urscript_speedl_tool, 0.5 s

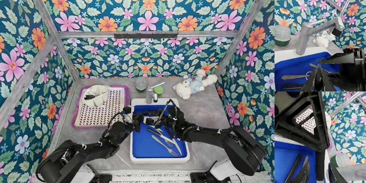R 51 735 420, -82 30 50, 16 -71 68, 33. L 15 709 404, 63 8 77, 74 -37 -57, 10. Camera 892, -1 78 63, 100 1 0

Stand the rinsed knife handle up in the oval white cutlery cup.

speedl(in_tool([-0.029, -0.026, -0.054, 0.07, -0.16, 0.34]), a=5) # right
rq_move(163) # right
speedl(in_tool([0.058, -0.025, -0.048, 0.05, -0.01, 0.00]), a=5) # left
rq_move(255) # left
